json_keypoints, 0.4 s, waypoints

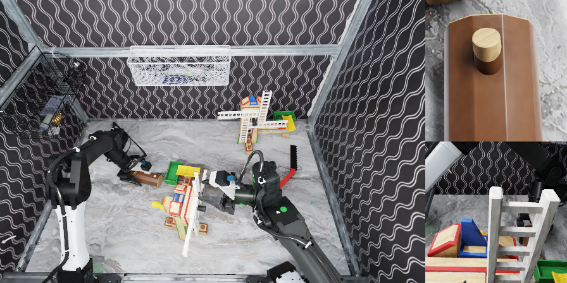R 210 -76 289, 20 96 -19, 98 -18 10, 46. L 403 205 25, -15 -47 -87, -96 29 1, 66. Camera -101 -108 914, 62 1 -79, 1 -100 -1
{"right": {"points": [186.1, -190.9, 312.7, 177.2, -69.6, 286.1, 242.2, -81.5, 292.7]}, "left": {"points": [420.9, 261.8, 129.7, 361.7, 217.7, 25.7, 444.2, 192.4, 25.2]}}

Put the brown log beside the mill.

{"right": {"points": [186.3, -190.8, 312.7, 176.9, -69.4, 286.0, 242.9, -81.6, 292.8]}, "left": {"points": [419.9, 257.8, 127.6, 362.4, 213.0, 23.0, 445.3, 189.1, 23.2]}}
